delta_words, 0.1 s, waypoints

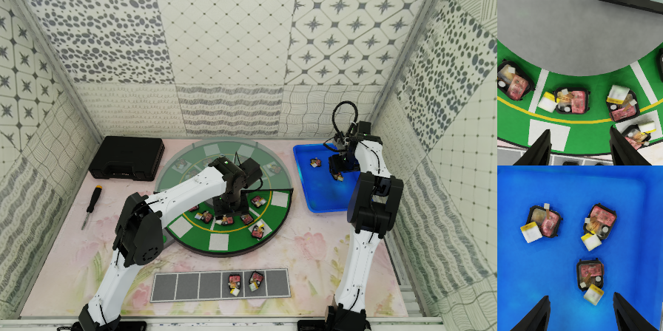R 353 808 647, -5 93 37, 98 -1 18, 61. L -48 788 434, -3 100 7, 97 1 22, 56. Camera 874, 1 77 63, 100 -1 0

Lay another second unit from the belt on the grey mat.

R right 8 down 8 near 2 tipnear 1 tipleft 1 open 1 L up 2 away 2 tipaway 1 cw 1 open 1
